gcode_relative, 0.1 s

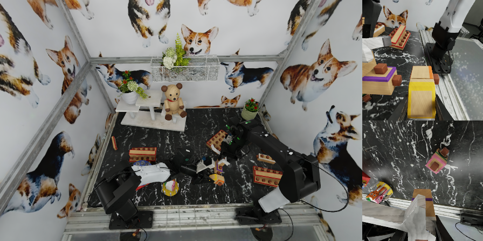R 230 -151 154, -15 38 -91, -23 -91 -34, 31. L 142 -81 144, -24 -91 -35, -96 16 25, 31. Camera -130 71 884, 65 -2 -76, -3 -100 0

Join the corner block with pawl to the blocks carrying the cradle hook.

T1 G91 G1 X0.0 Y0.0 Z0.0 A0.0 B0.0 C-0.2 S0.0
T2 G91 G1 X5.9 Y-0.5 Z-0.7 A-0.1 B-0.3 C-0.6 S0.0
